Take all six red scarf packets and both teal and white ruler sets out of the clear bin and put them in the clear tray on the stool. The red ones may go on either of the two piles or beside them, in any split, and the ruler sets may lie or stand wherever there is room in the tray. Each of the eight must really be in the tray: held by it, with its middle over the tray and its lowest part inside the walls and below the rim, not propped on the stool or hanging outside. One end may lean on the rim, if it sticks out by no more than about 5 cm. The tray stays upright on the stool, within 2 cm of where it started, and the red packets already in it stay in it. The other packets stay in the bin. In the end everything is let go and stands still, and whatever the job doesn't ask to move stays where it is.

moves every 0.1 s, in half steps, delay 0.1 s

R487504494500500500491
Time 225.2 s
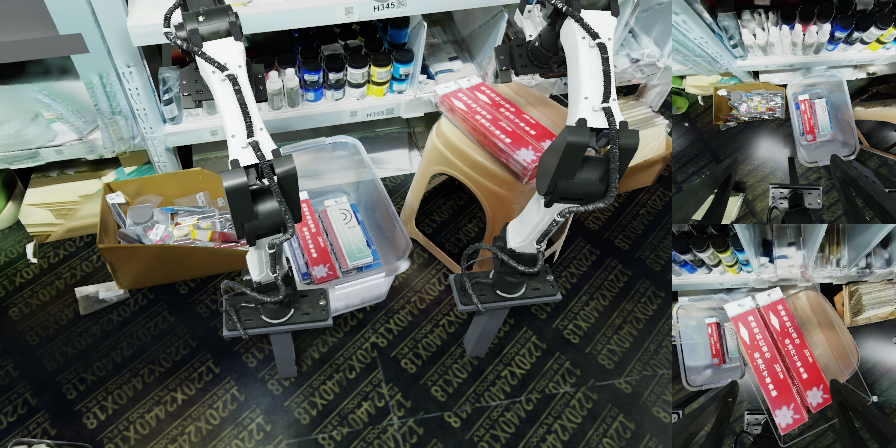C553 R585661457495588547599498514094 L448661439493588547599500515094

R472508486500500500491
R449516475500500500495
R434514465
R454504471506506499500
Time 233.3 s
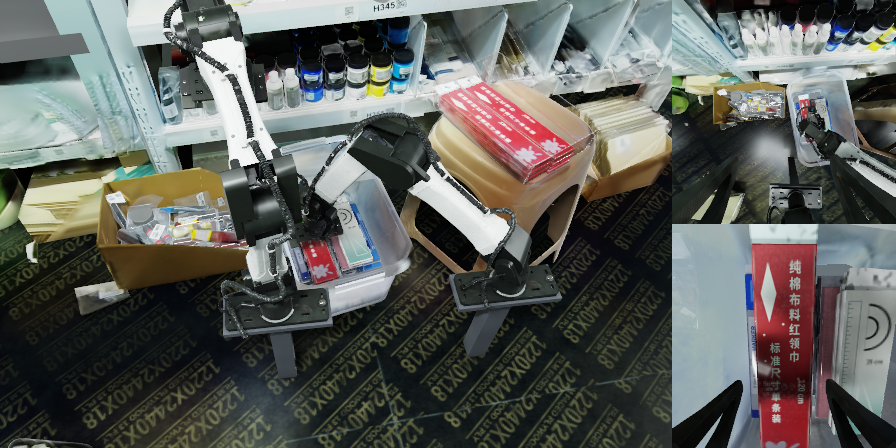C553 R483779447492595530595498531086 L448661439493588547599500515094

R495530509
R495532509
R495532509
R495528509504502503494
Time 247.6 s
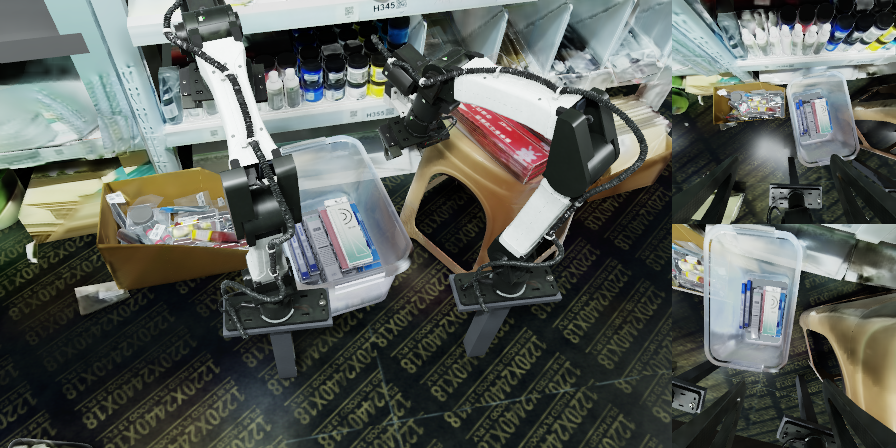C553 R531697443485595526591503542079 L448661439493588547599500515094

R448568539510518497500
R459558535508516497500
R460556537510516497500
R456558538512514498500
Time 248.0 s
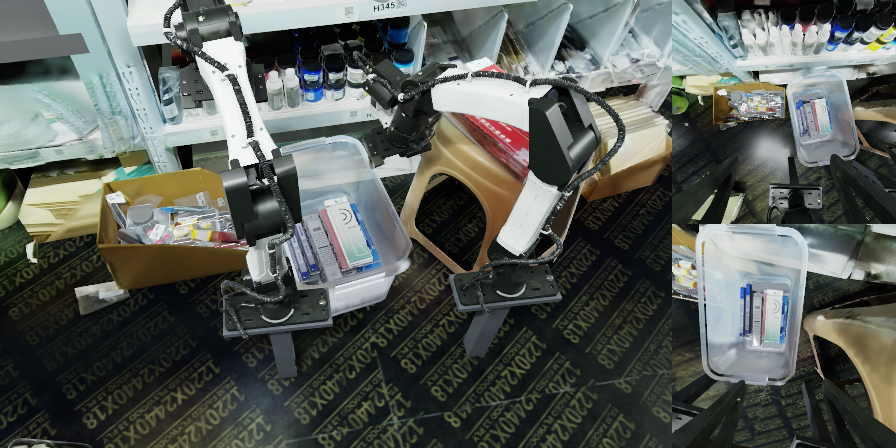C553 R524707446486596526592503538079 L448661439493588547599500515094

R448570537510514497500
R459560531509514495500
R461560533510514497500
R461562535510512497500
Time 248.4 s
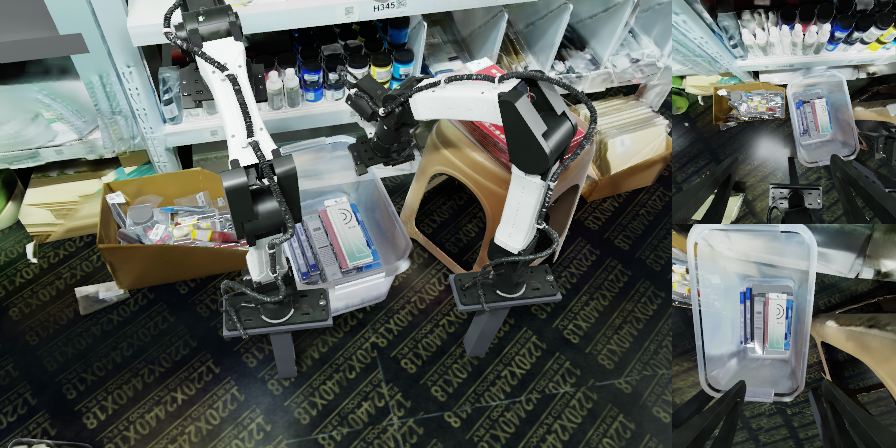C553 R518716448487596526593502536079 L448661439493588547599500515094

R455576534510512497500
R466566528509510495500
R468566526510510497500
R470568528510510497500
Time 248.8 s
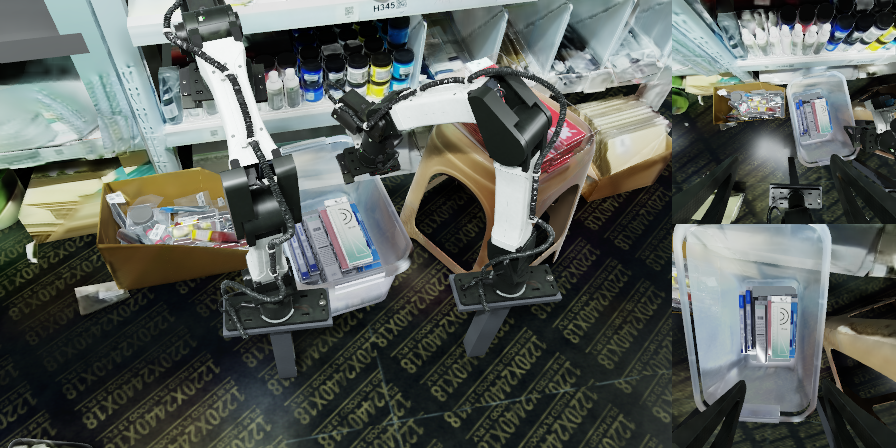C553 R512727451488595527594503534079 L448661439493588547599500515094

R468584528509510495500
R477574523509508495500
R479572521511508495500
R479574521512506498500
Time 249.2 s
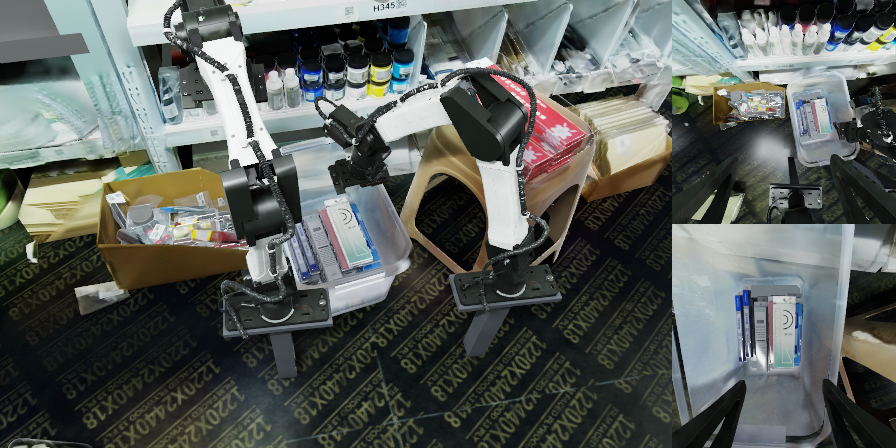C553 R508738453488596527595502532079 L448661439493588547599500515094

R479590521510506497500
R490580515509506495500
R494580513509506495500
R494580515510506497500
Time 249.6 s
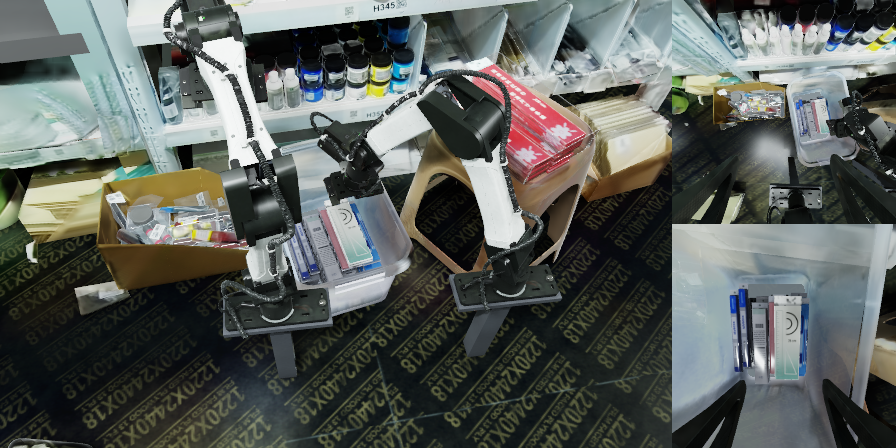C553 R506749454488595527595502532079 L448661439493588547599500515094

R494590513508506497500
R501582508509506495500
R501570508509506495500
R498558512510506497500
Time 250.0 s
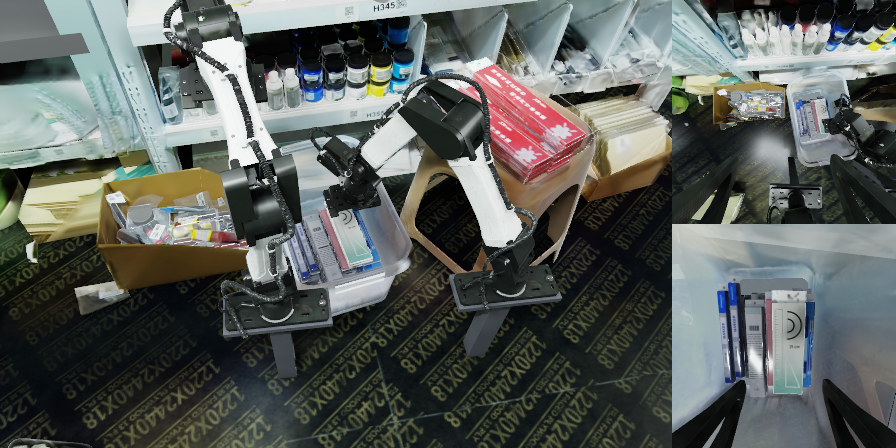C553 R505761454488596527595502532079 L448661439493588547599500515094

R498554512509506495500
R503550508509506495500
R505544507509506495500
R503536508509506495500
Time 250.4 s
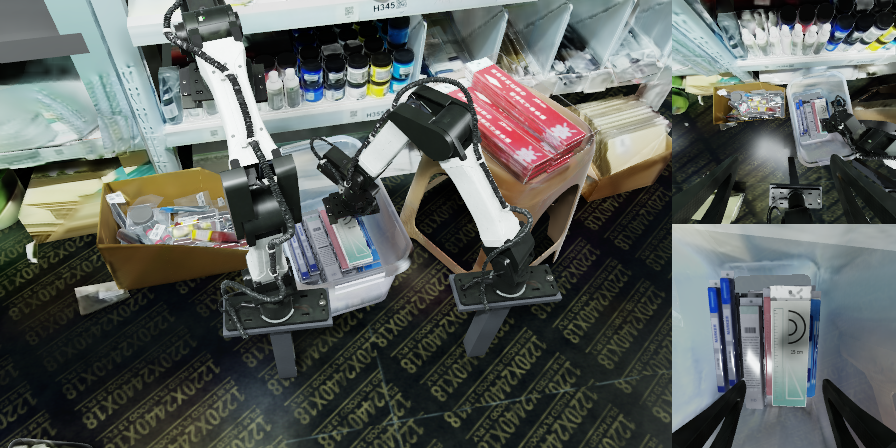C553 R504767454487595528595503532079 L448661439493588547599500515094

R505536507507504493500
R507538505507504493500
R507536505507504493500
R505534507507504493500
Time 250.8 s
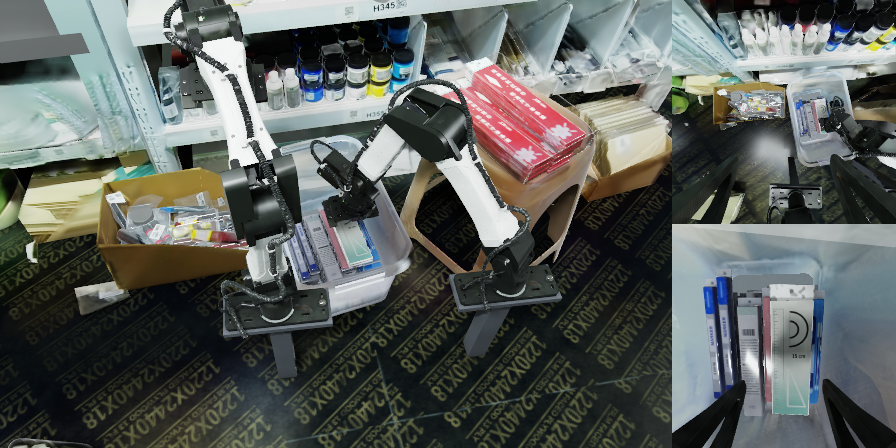C553 R504770455487595528595504532079 L448661439493588547599500515094

R507528505507504493500
R507524505507504493500
R505518507507504493500
R507516505507504493500
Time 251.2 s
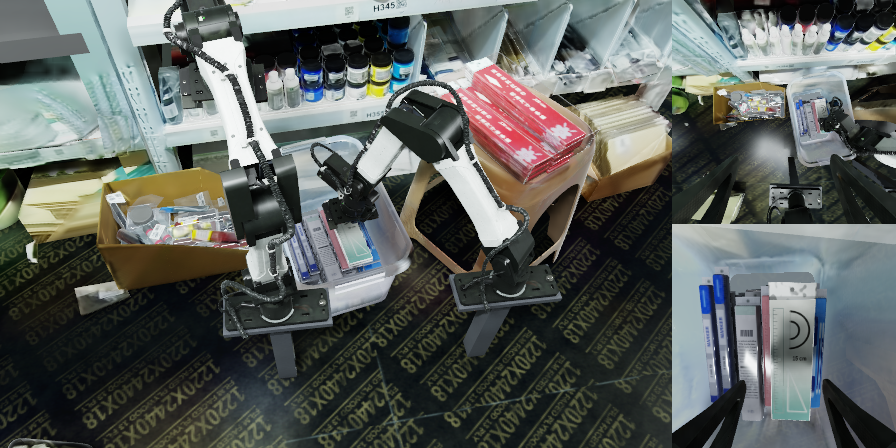C553 R504772455487595529595504532079 L448661439493588547599500515094

R507518505507504493500
R507518505505504493500
R508516503505504493500
R503506505505504495500
